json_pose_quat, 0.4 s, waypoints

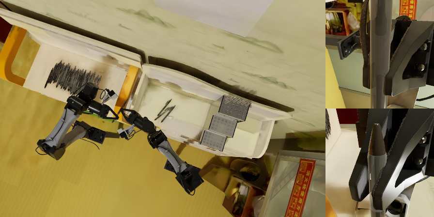R 184 107 298, 22 97 -5, 1 5 100, 10. L 141 124 297, -7 -95 -31, -5 -31 95, 10. Camera 112 -140 1508, 13 5 -99, 36 -93 0
{"right": {"position": [0.184, 0.107, 0.298], "rotation": [0.078, 0.082, 0.721, 0.684], "gripper": 0.010}, "left": {"position": [0.141, 0.124, 0.297], "rotation": [0.586, 0.809, -0.042, -0.014], "gripper": 0.010}}

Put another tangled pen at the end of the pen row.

{"right": {"position": [0.184, 0.103, 0.321], "rotation": [0.089, 0.084, 0.699, 0.704], "gripper": 0.003}, "left": {"position": [0.130, 0.122, 0.309], "rotation": [0.601, 0.797, -0.050, -0.018], "gripper": 0.003}}
